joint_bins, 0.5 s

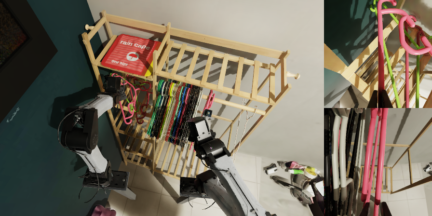R joints 27 44 41 -51 27 31, 222 -199 178, 67 -16 -73, -21 -98 1, 16. L joints -1 99 58 -11 -12 -26, 438 255 95, 62 19 -76, 43 -89 13, 8. Camera -121 -35 921, 51 3 -86, 8 -100 1

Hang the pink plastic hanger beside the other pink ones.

140 136 174 102 101 124 41 131 92 129 71 156 94 0
